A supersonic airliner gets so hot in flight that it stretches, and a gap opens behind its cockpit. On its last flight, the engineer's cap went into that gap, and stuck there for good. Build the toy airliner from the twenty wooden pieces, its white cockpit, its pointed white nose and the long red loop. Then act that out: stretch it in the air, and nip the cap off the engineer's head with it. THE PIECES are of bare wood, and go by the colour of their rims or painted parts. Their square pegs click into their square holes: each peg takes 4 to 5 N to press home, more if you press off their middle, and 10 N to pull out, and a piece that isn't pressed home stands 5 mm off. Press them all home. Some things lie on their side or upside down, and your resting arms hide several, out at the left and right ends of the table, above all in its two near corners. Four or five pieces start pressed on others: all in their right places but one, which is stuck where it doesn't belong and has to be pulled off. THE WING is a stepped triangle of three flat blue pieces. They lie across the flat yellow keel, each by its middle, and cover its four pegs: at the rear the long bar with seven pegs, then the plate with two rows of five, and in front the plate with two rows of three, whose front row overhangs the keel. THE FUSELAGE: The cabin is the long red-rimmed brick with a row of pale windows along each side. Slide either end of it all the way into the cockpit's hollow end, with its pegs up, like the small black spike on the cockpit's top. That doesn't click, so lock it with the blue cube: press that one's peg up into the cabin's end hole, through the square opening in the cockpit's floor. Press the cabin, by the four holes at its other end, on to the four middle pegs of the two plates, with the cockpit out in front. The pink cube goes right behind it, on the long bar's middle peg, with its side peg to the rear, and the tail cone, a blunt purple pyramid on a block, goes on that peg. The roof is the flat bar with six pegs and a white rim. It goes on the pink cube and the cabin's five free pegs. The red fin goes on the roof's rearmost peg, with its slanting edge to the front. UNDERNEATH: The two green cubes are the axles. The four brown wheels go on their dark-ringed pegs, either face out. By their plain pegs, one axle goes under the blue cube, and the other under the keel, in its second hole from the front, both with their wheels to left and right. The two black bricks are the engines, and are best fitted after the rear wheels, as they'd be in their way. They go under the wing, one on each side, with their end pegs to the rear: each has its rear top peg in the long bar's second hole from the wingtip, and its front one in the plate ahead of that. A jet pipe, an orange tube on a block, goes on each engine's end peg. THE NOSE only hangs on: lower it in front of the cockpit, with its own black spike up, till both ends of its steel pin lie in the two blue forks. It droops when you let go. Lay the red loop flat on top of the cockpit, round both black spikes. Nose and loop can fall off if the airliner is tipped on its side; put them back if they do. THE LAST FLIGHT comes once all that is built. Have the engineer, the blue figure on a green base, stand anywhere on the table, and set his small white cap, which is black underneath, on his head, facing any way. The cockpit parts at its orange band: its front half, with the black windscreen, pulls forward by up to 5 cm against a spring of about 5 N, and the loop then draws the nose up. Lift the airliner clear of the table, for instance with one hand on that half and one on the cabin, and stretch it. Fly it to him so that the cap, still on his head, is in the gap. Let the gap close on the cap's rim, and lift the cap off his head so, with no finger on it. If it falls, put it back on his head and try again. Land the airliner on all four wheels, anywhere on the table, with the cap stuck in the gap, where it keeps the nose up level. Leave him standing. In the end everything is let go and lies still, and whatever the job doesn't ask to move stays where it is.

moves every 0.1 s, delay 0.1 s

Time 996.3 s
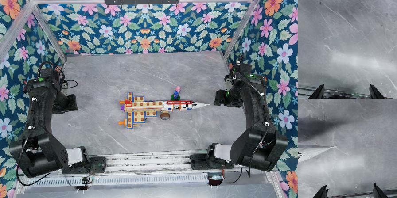C559 R590681352501598518599502487061 L409681343497599514598500520055

R501505492494501499500
R501505492495501499500
R501505492495501499500
R501504492495501499500
R502504492495501499500
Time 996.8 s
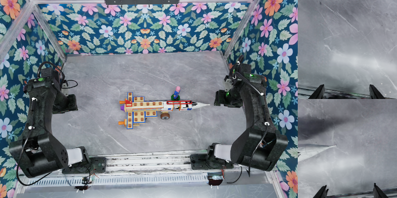C559 R590681352501598517599501486061 L409681343497599514598500520055

R502504492495501499500
R501504493495501499500
R501504493495501499500
R501504493495501499500
R501504493495501499500
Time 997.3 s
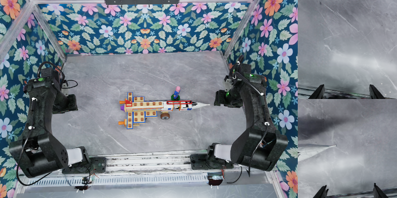C559 R590681352501598517599501486061 L409681343497599514598500520055

R501504493495501499500
R501504493495501499500
R502504493495501499500
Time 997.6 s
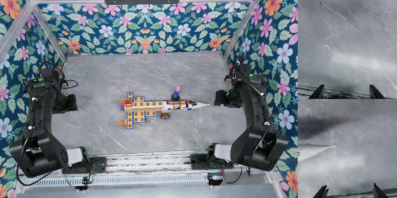C559 R590681352501598517599501486061 L409681343497599514598500520055

done
